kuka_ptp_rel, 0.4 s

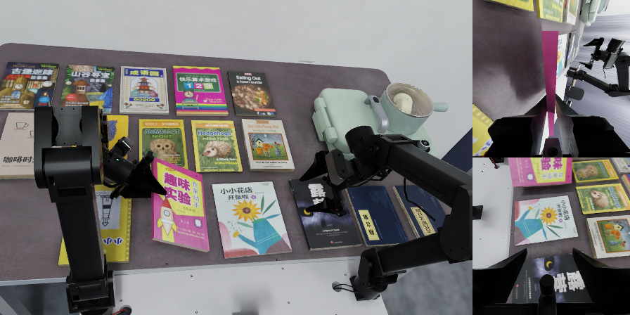R joints 4 75 46 -53 -38 -78, 213 -183 96, 6 62 -78, 100 -10 0, 87. L joints 3 107 61 -77 55 30, 225 177 93, -27 -84 -48, 1 -50 87, 12. Camera -251 201 839, 60 -23 -77, -14 -97 18

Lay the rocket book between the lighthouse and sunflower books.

R: PTP_REL {A1 0.42, A2 -8.66, A3 15.16, A4 -9.04, A5 14.87, A6 35.04}
R: GRIP(87.7)
L: PTP_REL {A1 -2.84, A2 -1.16, A3 -2.70, A4 8.81, A5 -3.01, A6 -8.81}
L: GRIP(52.6)
